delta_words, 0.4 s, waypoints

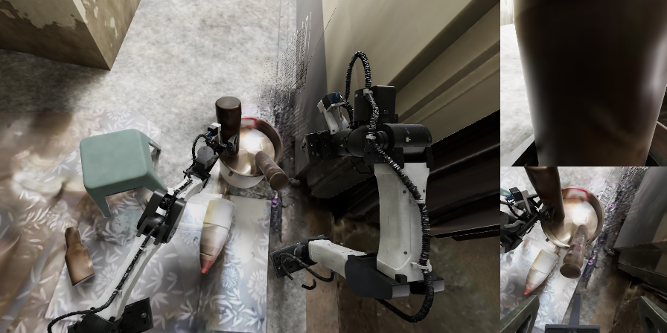R 264 504 287, -14 89 44, 95 -1 31, 94. L 34 834 495, 46 -1 89, 85 -30 -44, 80. Camera 1149, 14 91 38, 99 -15 0

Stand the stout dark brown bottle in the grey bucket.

R right 0 L right 14 down 4 near 6 tipaway 3 tipleft 7 close 38
